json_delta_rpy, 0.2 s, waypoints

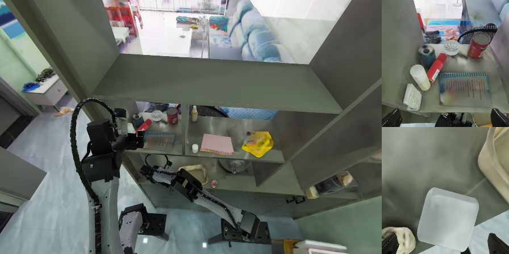R 299 197 69, 38 -17 -91, -45 -89 -2, 93. L 274 276 619, 85 1 -52, 1 -100 0, 93. Camera -81 31 1127, 62 1 -79, 6 -100 3

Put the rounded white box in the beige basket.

{"right": {"position": {"x": 0.1, "y": -1.8, "z": 2.1}, "rotation": {"roll": -0.9, "pitch": 0.1, "yaw": 0.1}}, "left": {"position": {"x": 0.0, "y": 0.0, "z": 0.1}}}
